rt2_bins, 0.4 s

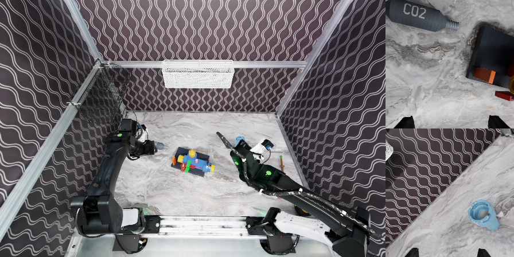R 287 -187 267, 91 -22 -35, -39 -70 -60, 48. L 299 271 188, 35 -24 -91, 1 -97 26, 65. Camera -104 45 890, 62 1 -79, 1 -100 0

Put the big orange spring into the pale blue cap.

0 125 91 129 112 148 122 118 128 128 128 128 128 128 77
